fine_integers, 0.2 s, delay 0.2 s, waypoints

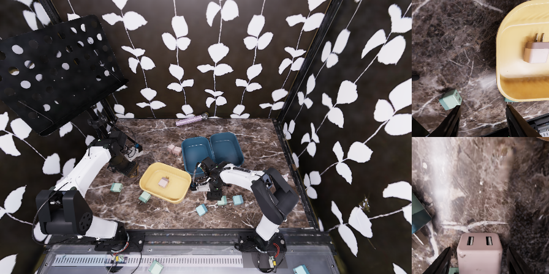R 209 -90 18, -2 17 -98, 100 5 -1, 64. L 270 295 128, 10 -5 -99, -44 -90 0, 56. Camera -125 -61 875, 64 0 -77, 0 -100 0
20918,-9011,1848,-20682,-21787,-1690,6395,26951,29459,12779,30277,-6997,1660,5554

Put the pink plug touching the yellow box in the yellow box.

20919,-9008,2133,-20857,-21695,-1788,2830,26997,29455,12783,30285,-7014,1753,5612
